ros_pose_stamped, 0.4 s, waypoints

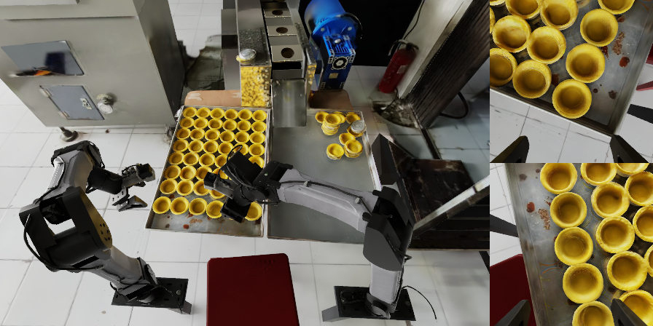R 234 100 111, 14 46 -88, 96 -29 -1, 76. L 259 380 102, 15 -47 -87, -94 -33 1, 75. Camera -101 30 814, 57 4 -82, 5 -100 -1
right_pose: {position: {x: 0.2335, y: 0.1001, z: 0.1106}, orientation: {x: -0.780, y: -0.575, z: -0.199, w: 0.150}}
right_gripper: {position: 0.0757}
left_pose: {position: {x: 0.2590, y: 0.3798, z: 0.1019}, orientation: {x: 0.789, y: -0.557, z: 0.206, w: 0.154}}
left_gripper: {position: 0.0752}

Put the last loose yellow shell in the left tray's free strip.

finished: true
